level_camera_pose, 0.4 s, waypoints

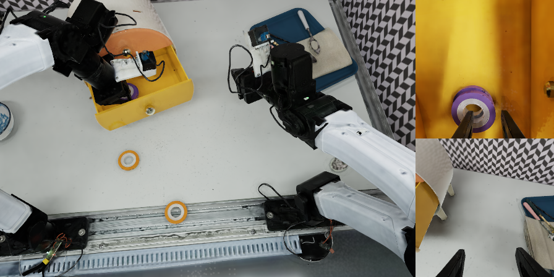R 86 544 429, -37 47 80, 91 0 42, 62. L -201 583 386, 23 96 16, 34 8 -94, 31. Camera 713, -1 91 42, 100 1 0
R522636357463547580591500542062 L450646346523596516534508406031

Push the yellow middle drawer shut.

R495640339463536585592499540062 L443628344527594519538508408031
